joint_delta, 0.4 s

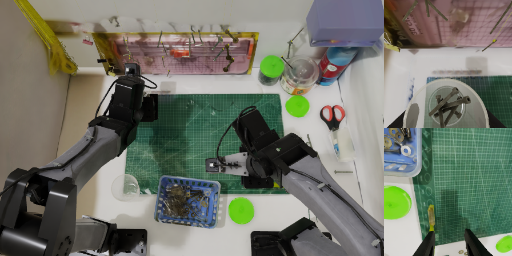R joints 30 66 45 -58 1 -62, 180 -121 90, 16 9 -98, 99 4 16, 40. L joints -15 85 41 -4 -10 -12, 371 166 74, 68 0 -74, 0 -100 0, 69. Camera -7 -6 861, 35 3 -94, 2 -100 -3

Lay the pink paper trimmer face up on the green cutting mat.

R500500500500500500501 L499478502478499500494
